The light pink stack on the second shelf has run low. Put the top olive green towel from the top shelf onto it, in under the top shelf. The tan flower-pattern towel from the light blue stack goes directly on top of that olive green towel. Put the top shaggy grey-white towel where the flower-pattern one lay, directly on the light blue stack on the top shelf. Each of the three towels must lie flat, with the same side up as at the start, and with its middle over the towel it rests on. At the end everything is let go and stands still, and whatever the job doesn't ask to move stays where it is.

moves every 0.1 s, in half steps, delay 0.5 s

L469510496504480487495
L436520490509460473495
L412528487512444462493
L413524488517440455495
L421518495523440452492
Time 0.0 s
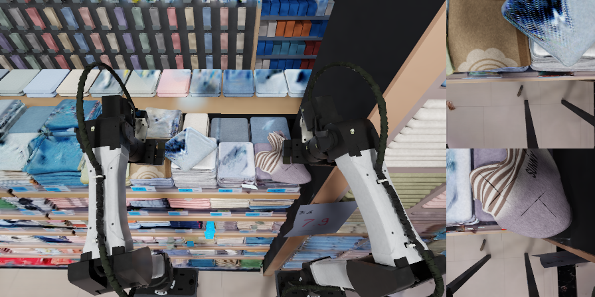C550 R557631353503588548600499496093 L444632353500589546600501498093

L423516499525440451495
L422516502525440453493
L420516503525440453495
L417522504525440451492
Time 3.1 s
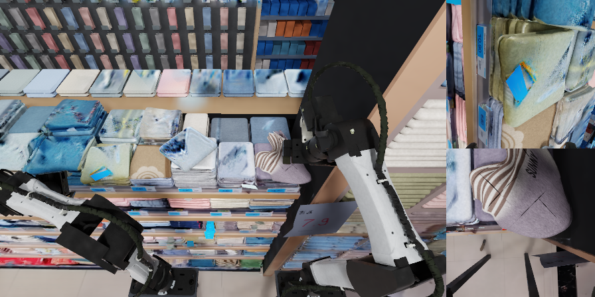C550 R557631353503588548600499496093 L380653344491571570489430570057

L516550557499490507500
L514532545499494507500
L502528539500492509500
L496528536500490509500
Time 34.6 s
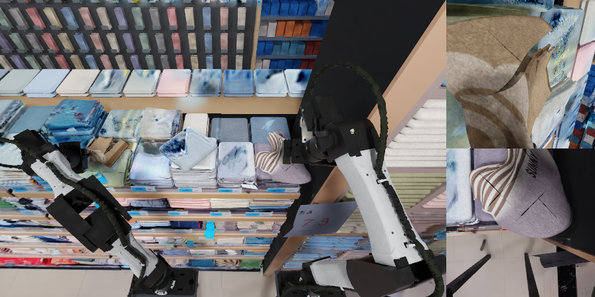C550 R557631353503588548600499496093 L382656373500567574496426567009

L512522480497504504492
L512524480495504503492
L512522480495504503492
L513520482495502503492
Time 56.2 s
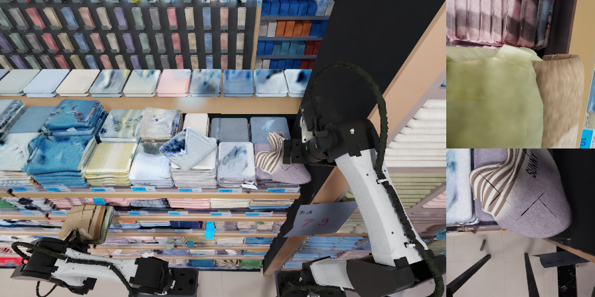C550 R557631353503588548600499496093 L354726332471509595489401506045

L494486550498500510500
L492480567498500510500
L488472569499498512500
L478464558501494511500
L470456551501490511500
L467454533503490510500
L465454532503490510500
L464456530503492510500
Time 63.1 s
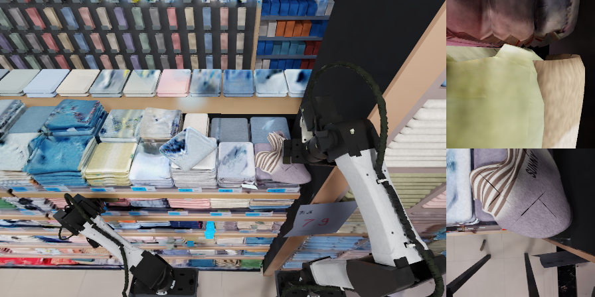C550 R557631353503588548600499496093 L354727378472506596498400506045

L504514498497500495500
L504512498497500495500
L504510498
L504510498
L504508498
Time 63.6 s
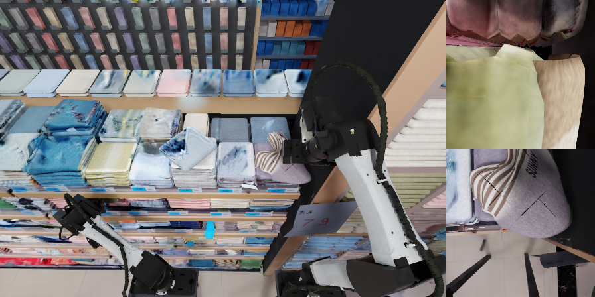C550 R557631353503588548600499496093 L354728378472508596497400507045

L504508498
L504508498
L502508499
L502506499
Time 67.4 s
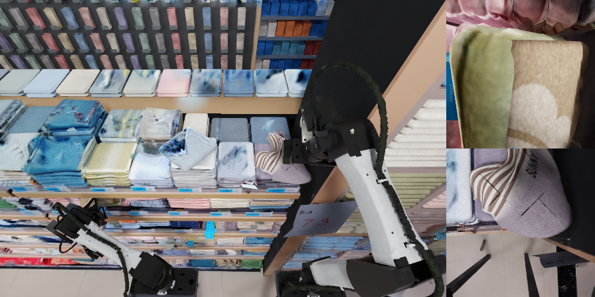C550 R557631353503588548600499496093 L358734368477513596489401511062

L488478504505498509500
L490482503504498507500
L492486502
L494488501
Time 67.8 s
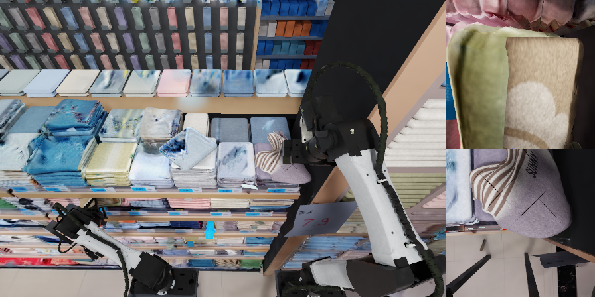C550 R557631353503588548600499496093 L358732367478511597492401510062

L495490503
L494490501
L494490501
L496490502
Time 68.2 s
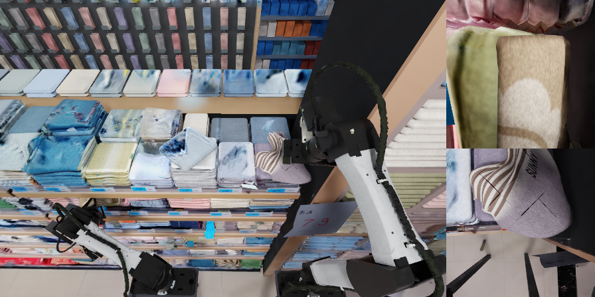C550 R557631353503588548600499496093 L357731368478510597495401509062

L496490502
L496490502
L498490501
L498492501
L498492501
L498492501
L498492501
L498492501
L498492501
L501494502
L501494502
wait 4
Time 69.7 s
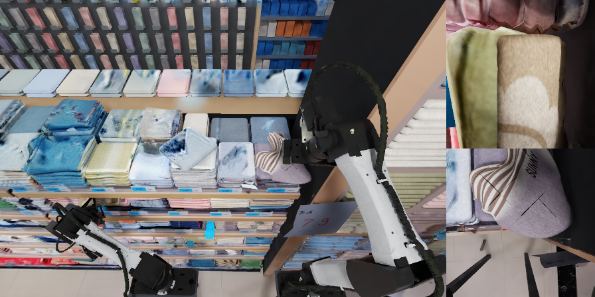C550 R557631353503588548600499496093 L357730368477509597496400508062

hold
L502502499500502500495
L502504499501502502495
L502508499500500500492
L499512498501500502492
L499512498501500502492
L501512497501500502492
L503514496500500500492
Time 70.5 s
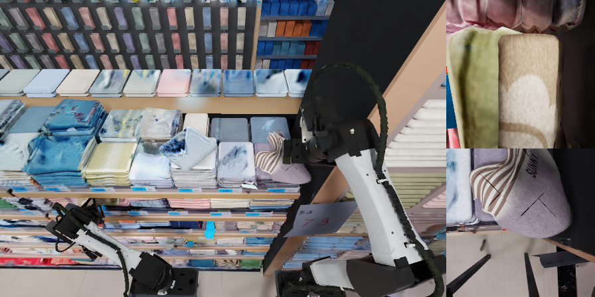C550 R557631353503588548600499496093 L356730368477509597496400508058

L503514496500500500492
L503514496500500500492
L503514496500500500492
L503514496500500500495
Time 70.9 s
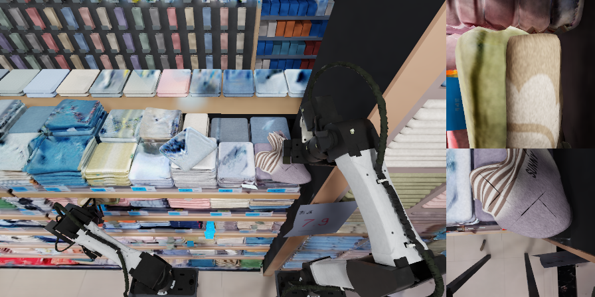C550 R557631353503588548600499496093 L356730368477509597496400508047

L504514495500500500495
L507510510499500498506
L509502522
L509498536
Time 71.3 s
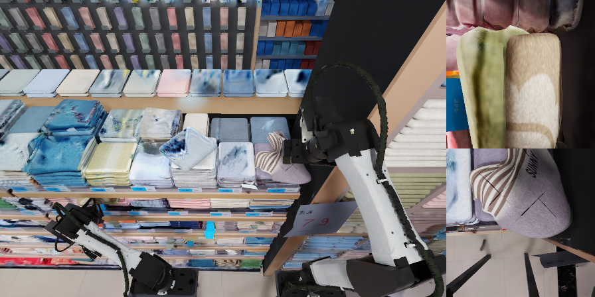C550 R557631353503588548600499496093 L356729368477508597497400508044

L508498541
L508498543
L507502530
L503504523
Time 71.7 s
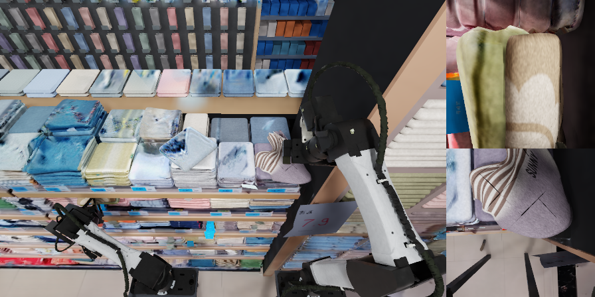C550 R557631353503588548600499496093 L356730368477508597497400508044

L502506521497500495500
L502508526497500495500
L503510528496500493500
L506514529496500493500
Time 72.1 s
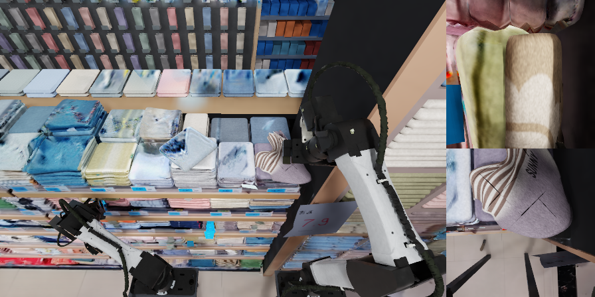C550 R557631353503588548600499496093 L357729373477507597499400507044

L507518523495500491500
L506520517493500490500
L505520511493500490500
L506520508493500490500
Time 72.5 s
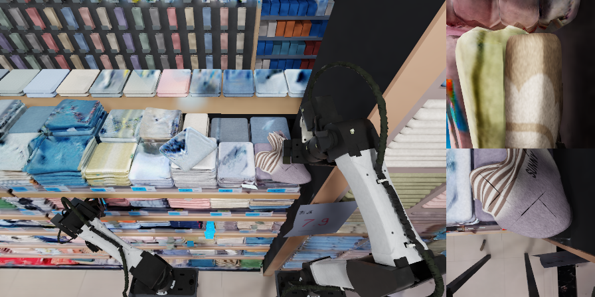C550 R557631353503588548600499496093 L356727376477506597500400506044

L506520508493500490500
L506520508493500490500
L505520506493500490500
L505520504493502490500
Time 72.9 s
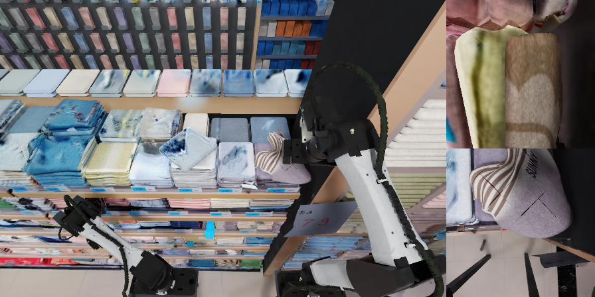C550 R557631353503588548600499496093 L356727378477505597501400505044

L504520503495502489500
L503520501495502489500
L503516501495502491500
L501512502496500493500
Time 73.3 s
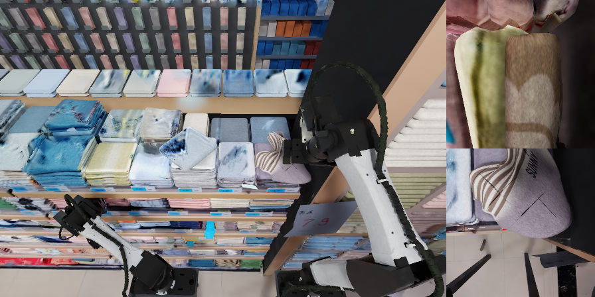C550 R557631353503588548600499496093 L357727379476505597501400506044

L500508500
L500506500
hold
hold
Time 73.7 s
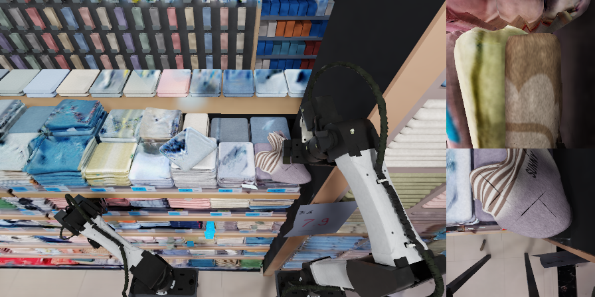C550 R557631353503588548600499496093 L357729379476507597498400507044

hold
L500500500499500498490
L500496500
L501492502499500498517
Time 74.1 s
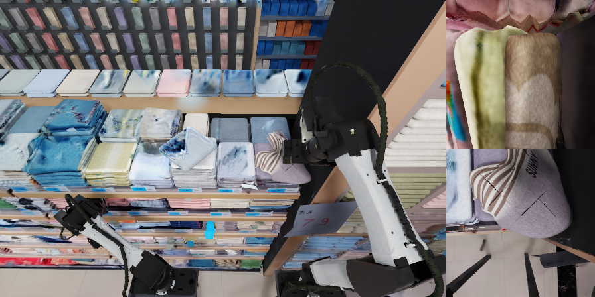C550 R557631353503588548600499496093 L357729379476508597497400508044

L501488502499500498517
L501490488499500498512
L500490473
L499494462
L500500457
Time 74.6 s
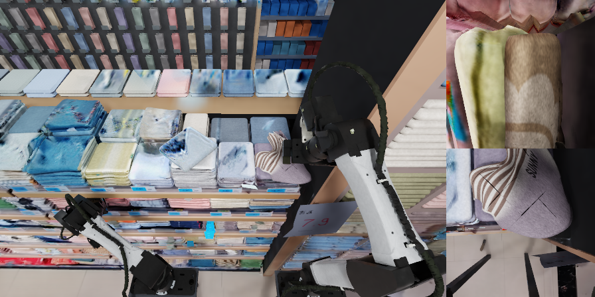C550 R557631353503588548600499496093 L357730379476509597497400508048

L500500435499504503500
L503498418496508502500
L506492402495508503500
L504476403496508506500
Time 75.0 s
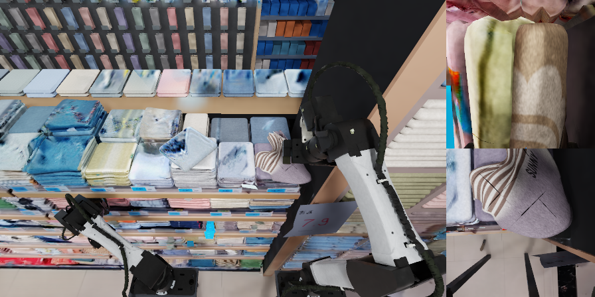C550 R557631353503588548600499496093 L358731378477510597495401509059

L505464417500508509500
L506464445502508513500
L508472453501508511500
L509476457500508509500
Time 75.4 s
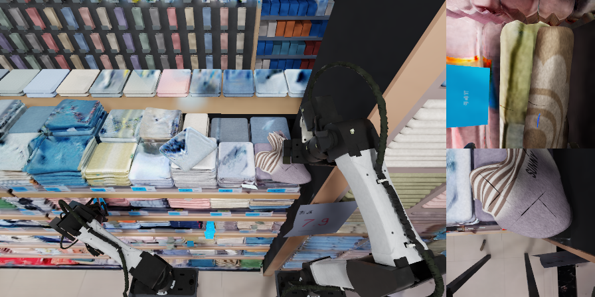C550 R557631353503588548600499496093 L359734366478513597491401511059

L507474456500506509500
L500474457500504509500
L502476465501502506500
L503480471501504506500
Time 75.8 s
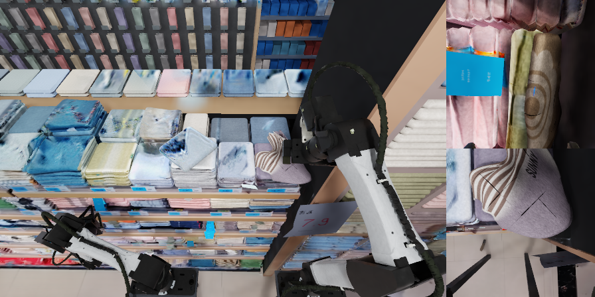C550 R557631353503588548600499496093 L359731356479514597492401512059

L504482473
L502482474500502504500
L502480472
L501480475
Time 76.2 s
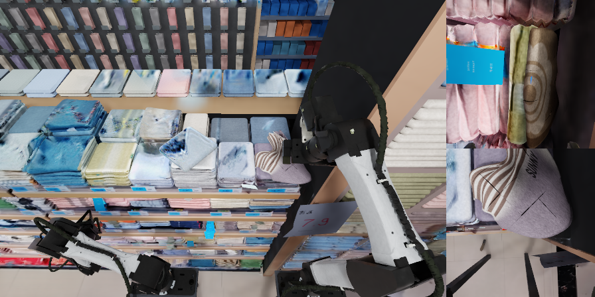C550 R557631353503588548600499496093 L359730350479513597493401512059

L499482480501502506500
L499484485501502506500
L501484488
L500486491
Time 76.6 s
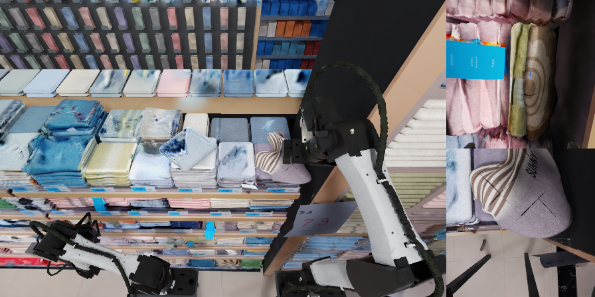C550 R557631353503588548600499496093 L360730347480514597493401513059

L500486491
L498486492
L499490494
L501496497
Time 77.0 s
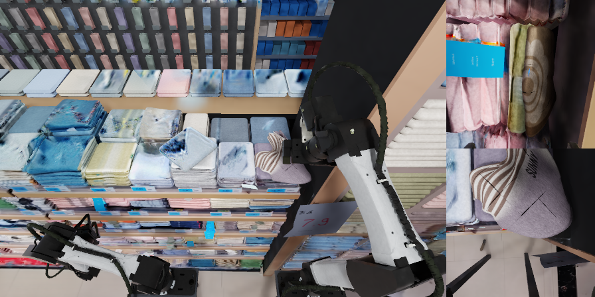C550 R557631353503588548600499496093 L360729346480513597494401512059

hold
hold
hold
hold
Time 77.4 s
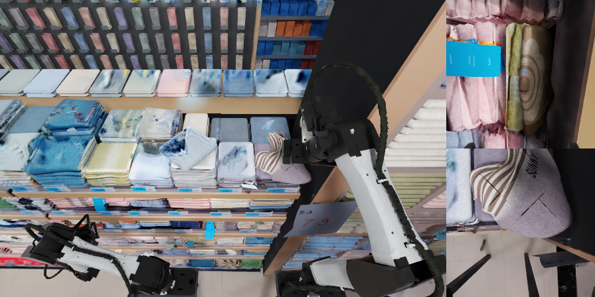C550 R557631353503588548600499496093 L360727345480513597496401512059

L505452493490502498500
L509404486480504501500
L509358482473506505495
L502346481471506510495
L518374477466506499495
L534410474460504484500
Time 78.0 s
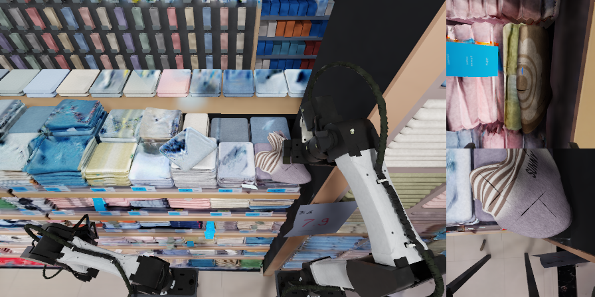C550 R557631353503588548600499496093 L361727344481514597495401513059

L552430478458504479500
L560428481457504482500
L585432490456522511500
L606436500457542538500
